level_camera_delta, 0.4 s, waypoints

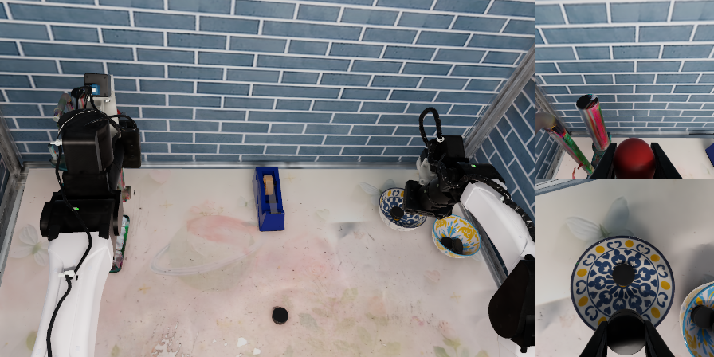R 460 787 603, 4 92 39, 99 0 -11, 33. L -179 529 528, -10 23 97, 99 0 10, 32. Camera 888, 11 77 63, 99 -14 0

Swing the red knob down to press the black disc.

R487546516495500501488 L503507469496502499488
